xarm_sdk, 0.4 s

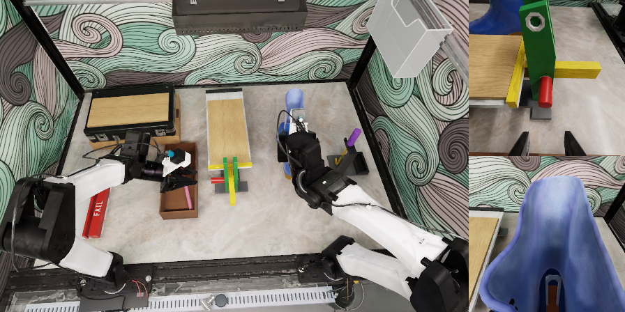R 325 -207 230, 94 -8 -34, -5 -99 10, 50. L 261 85 116, 2 -89 -45, -100 -3 2, 31. Camera -124 -23 853, 52 -2 -85, -5 -100 -1
right.set_servo_cartesian([325.4, -207.1, 230.4, 163.2, -69.4, 12.9])
right.set_gripper_position(457)
left.set_servo_cartesian([260.7, 85.4, 116.1, 177.9, -63.5, -86.5])
left.set_gripper_position(278)

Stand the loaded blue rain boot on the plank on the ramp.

right.set_servo_cartesian([326.1, -209.1, 285.4, 174.6, -79.3, 0.8])
right.set_gripper_position(94)
left.set_servo_cartesian([260.8, 85.4, 116.2, 178.1, -63.5, -86.7])
left.set_gripper_position(268)
